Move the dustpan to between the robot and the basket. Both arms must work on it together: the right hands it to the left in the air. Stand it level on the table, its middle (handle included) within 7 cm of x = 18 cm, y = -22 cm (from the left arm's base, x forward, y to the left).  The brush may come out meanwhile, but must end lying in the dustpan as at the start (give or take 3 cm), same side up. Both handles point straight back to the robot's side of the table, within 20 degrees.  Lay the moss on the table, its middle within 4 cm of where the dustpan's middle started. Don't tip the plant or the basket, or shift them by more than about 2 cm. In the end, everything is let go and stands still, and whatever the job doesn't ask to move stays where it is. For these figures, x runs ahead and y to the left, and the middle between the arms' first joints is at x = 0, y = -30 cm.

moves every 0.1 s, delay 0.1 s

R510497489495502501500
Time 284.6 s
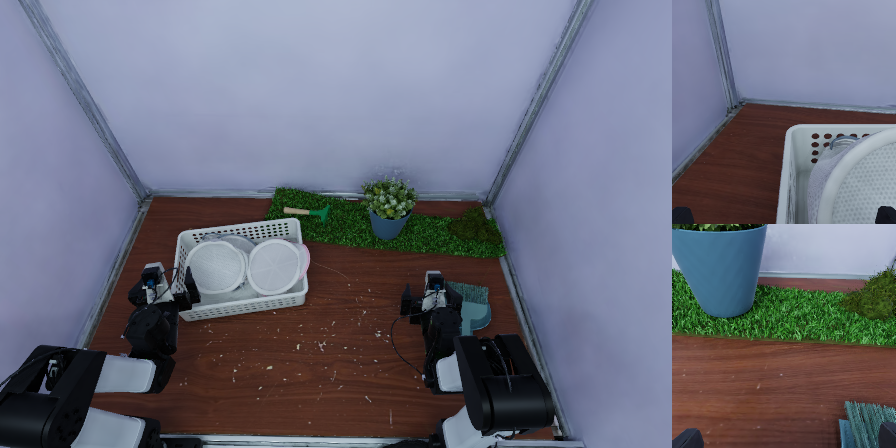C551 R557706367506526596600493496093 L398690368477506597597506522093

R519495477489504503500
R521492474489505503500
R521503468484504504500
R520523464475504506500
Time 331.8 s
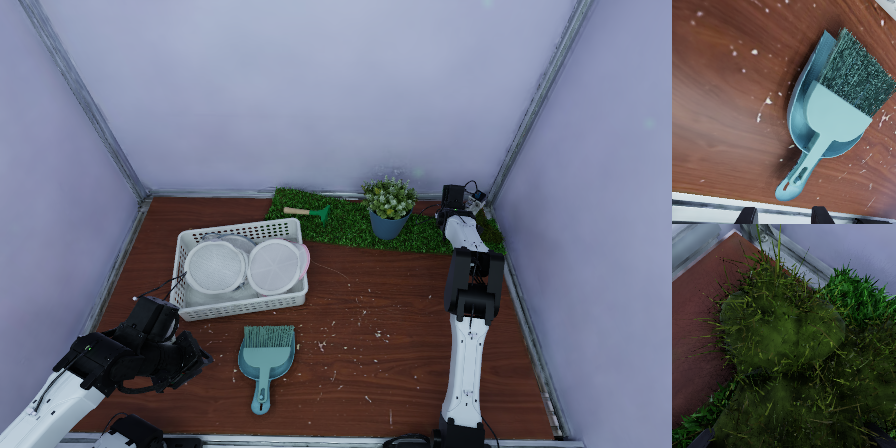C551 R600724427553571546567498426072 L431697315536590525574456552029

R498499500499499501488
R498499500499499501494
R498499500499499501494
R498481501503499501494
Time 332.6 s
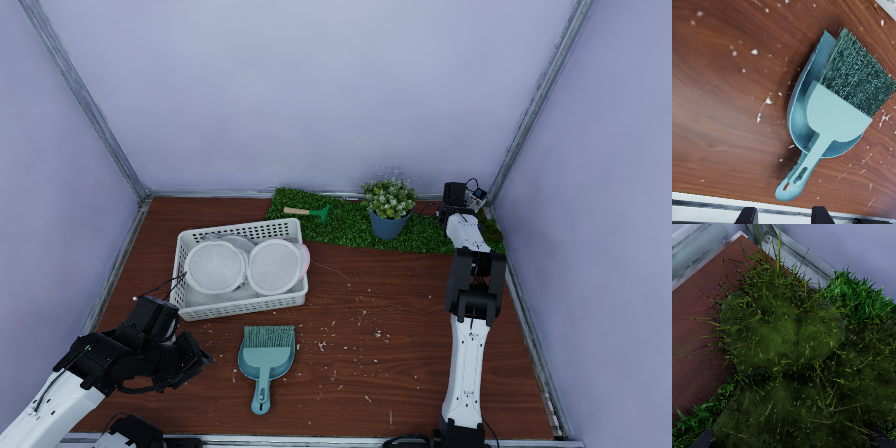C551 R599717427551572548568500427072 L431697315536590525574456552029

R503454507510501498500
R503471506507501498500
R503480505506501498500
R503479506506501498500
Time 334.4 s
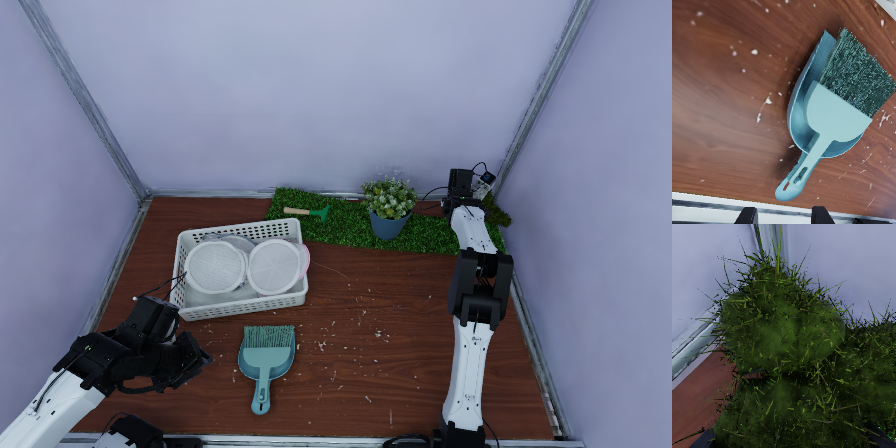C551 R600705429553565554568506427072 L431697315536590525574456552029

R499505499
R500503499
R500502500
R500502500
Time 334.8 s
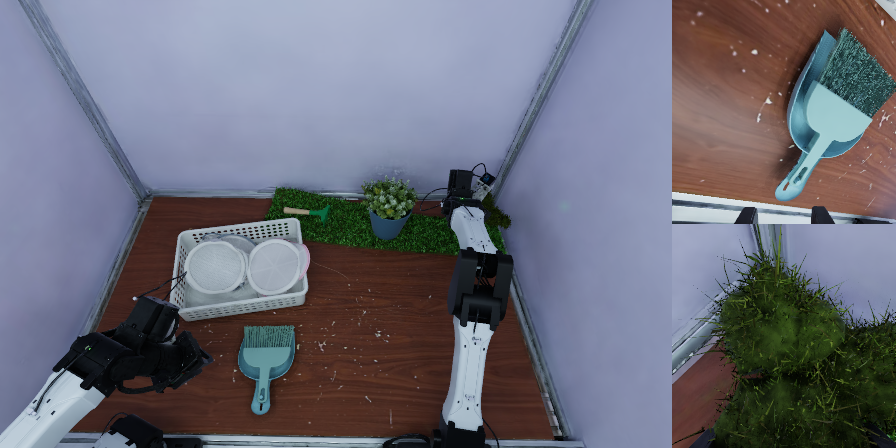C551 R600705429553565554568505427072 L431697315536590525574456552029

R500502500
R500502500
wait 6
R499501497
R498501494
R496500489499500501500
R495492487
R494480484
R493474482504501500500
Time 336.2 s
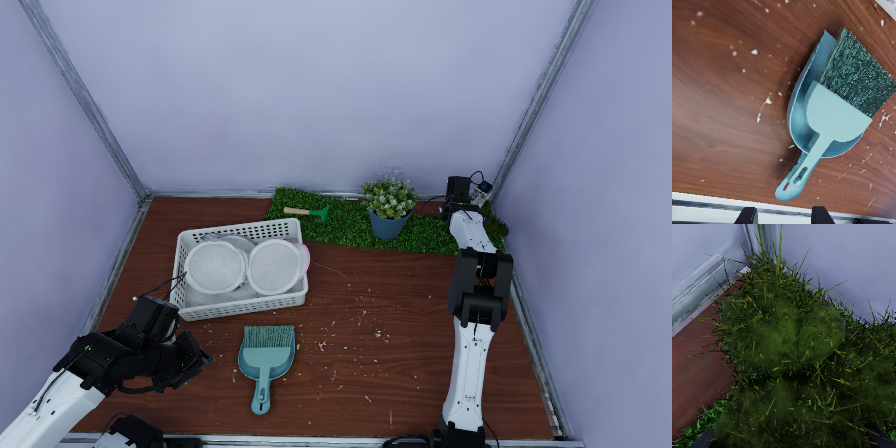C551 R599710423553569550568501426072 L431697315536590525574456552029

R491473476504501500500
R488476472504501500500
R485481466
R483483464503501500500
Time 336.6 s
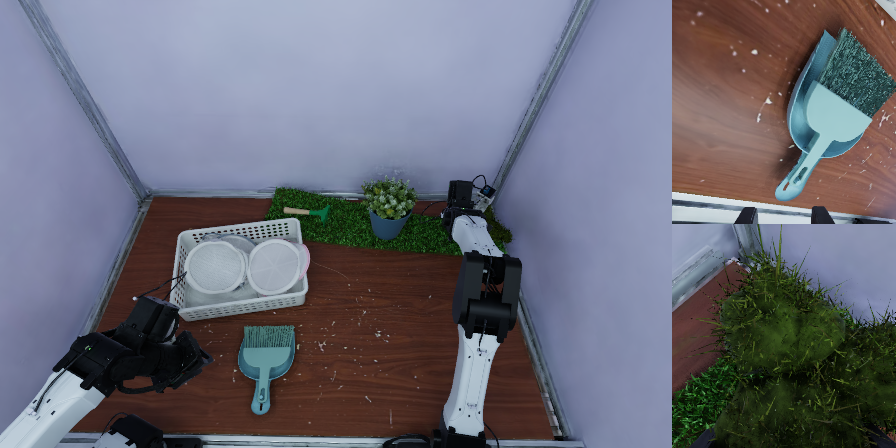C551 R596706413553570549568500426072 L431697315536590525574456552029

R486484473504501500500
R487487472504501500500
R487491469504501500500
R485496462502502500500
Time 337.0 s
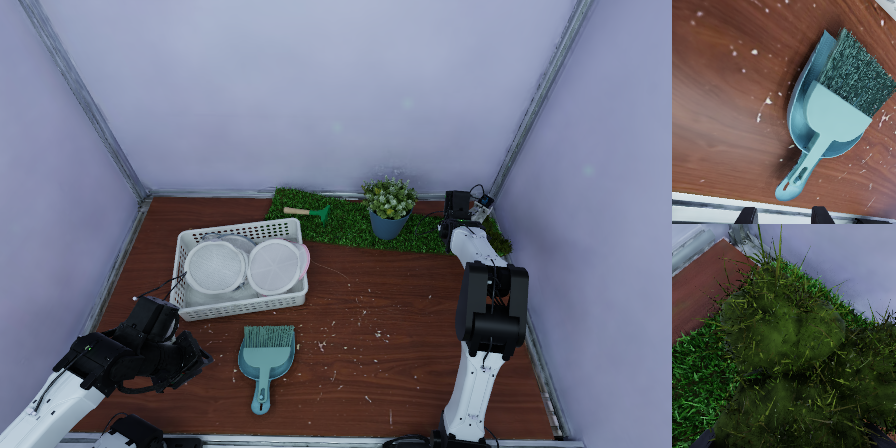C551 R592705401552570548568499427072 L431697315536590525574456552029

R488493475503502500500
R488492477504502500500
R488495472504502501500
R486499461502502501500
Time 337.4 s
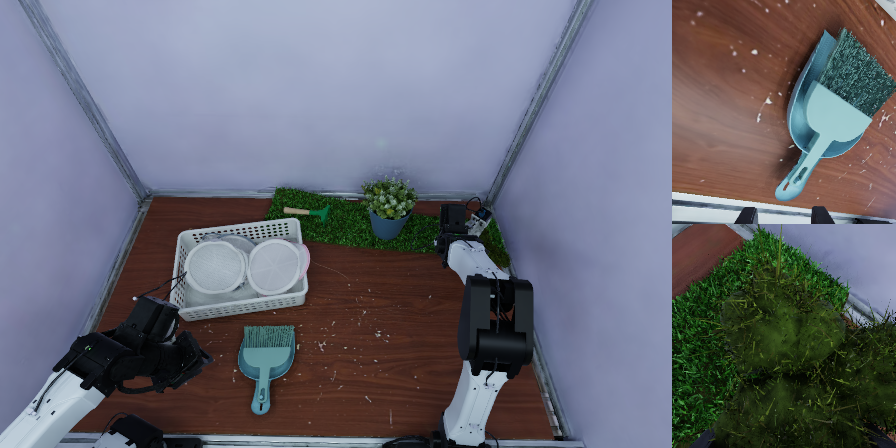C551 R588705391552571547568498427072 L431697315536590525574456552029

R489496471
R489495474503502500500
R489497471502502500500
R486502461
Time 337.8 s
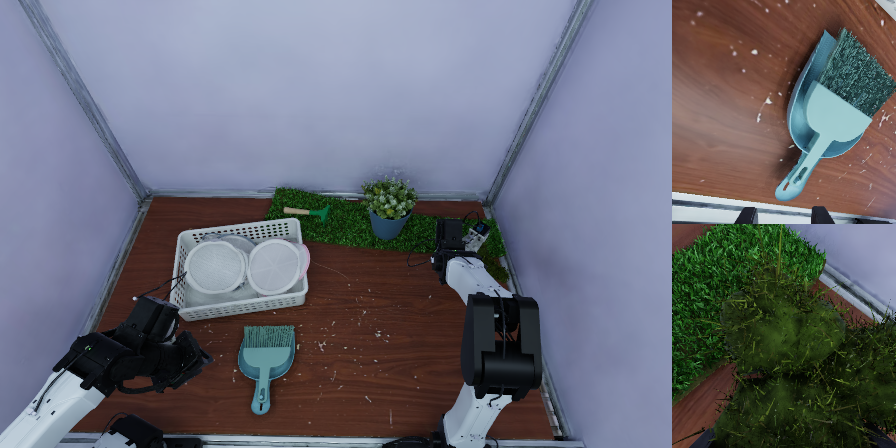C551 R584706380552571547569498427072 L431697315536590525574456552029

R489500470
R490502470501502500500
R490506468
R488510462500503501500
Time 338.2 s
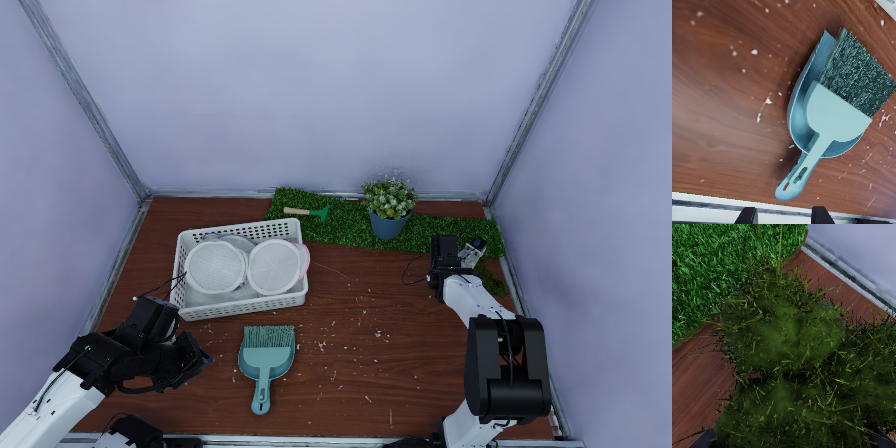C551 R580707370552572546569497428072 L431697315536590525574456552029

R488516464
R490520469501503500500
R493522475
R495521482502503500500
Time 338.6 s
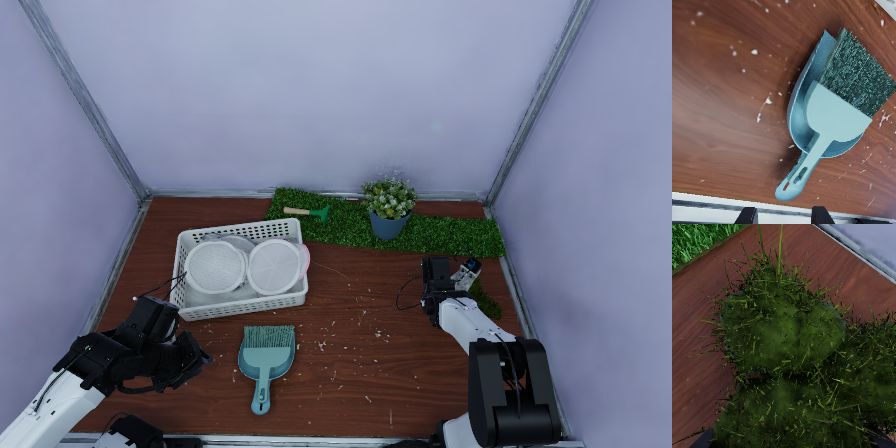C551 R576714358551574544569495428072 L431697315536590525574456552029

R496516488504503500500
R496514491505502500500
R497511493505502500500
R498509495504502500500
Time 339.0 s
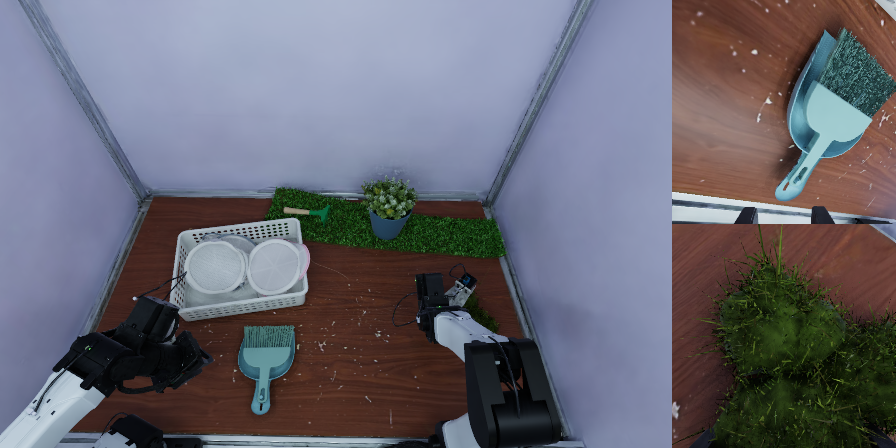C551 R574720354552573544569495428072 L431697315536590525574456552029

R499507498504502500500
R499507500503502500500
R500509499
R500512499
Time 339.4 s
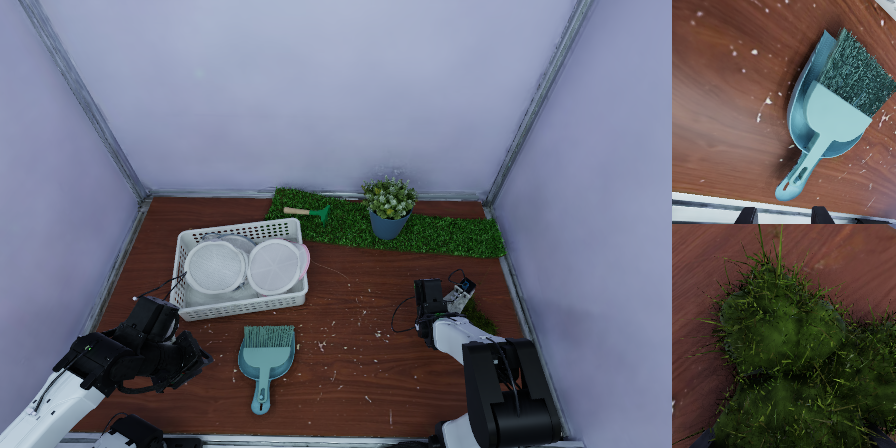C551 R574722354551572547568498427072 L431697315536590525574456552029

R500514497
R500512497
R500508497
R500506498
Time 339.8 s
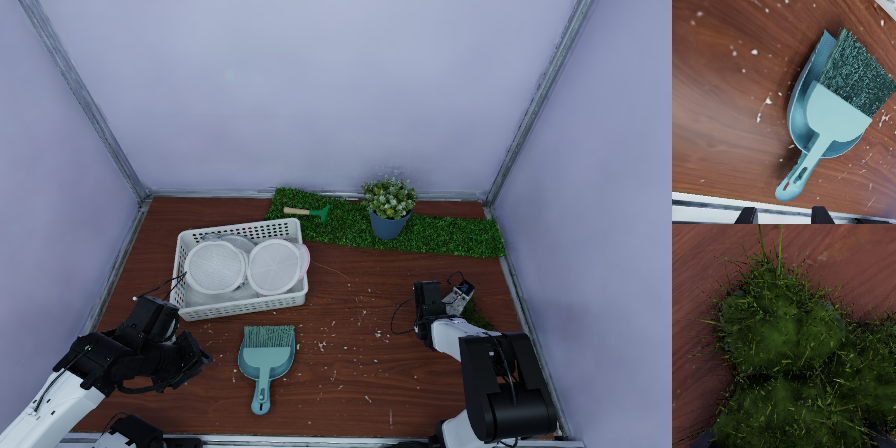C551 R574724354551572547568498427072 L431697315536590525574456552029

R500505497
R500505496
R500506496
R500505496
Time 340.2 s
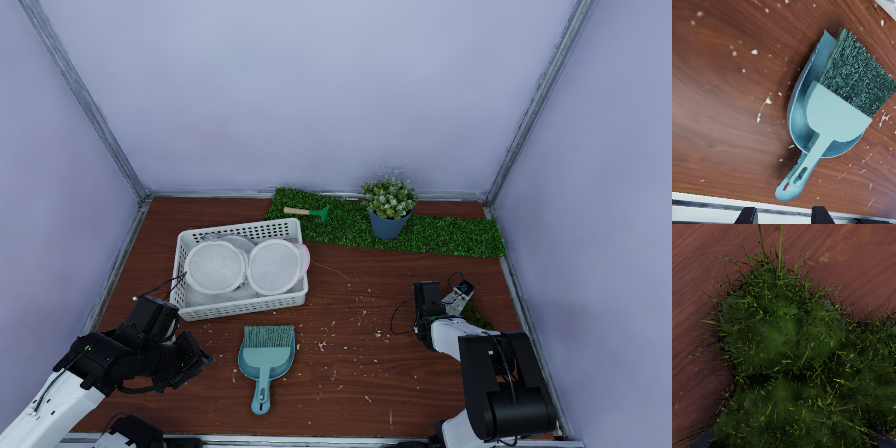C551 R574724354552572547568499427072 L431697315536590525574456552029

R501503497
hold
hold
R500500500500500500519
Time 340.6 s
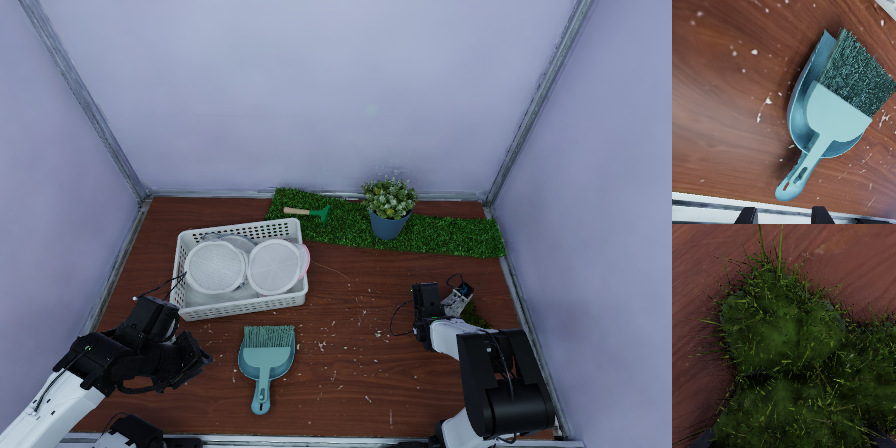C551 R574725353552572546567498426072 L431697315536590525574456552029

R500500500500500500519
R500500500500500500512
hold
hold
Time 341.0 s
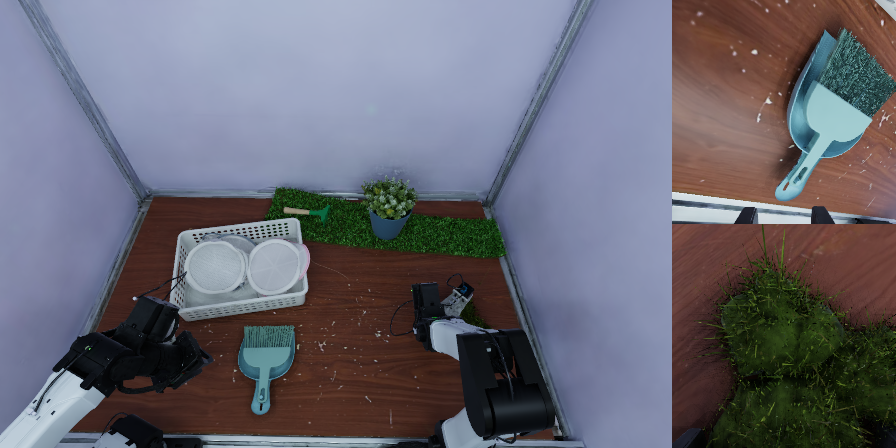C551 R574725353553572546567498426090 L431697315536590525574456552029

hold
R493479494
R487458488
R482438484
R482428483
R491455480496502499500
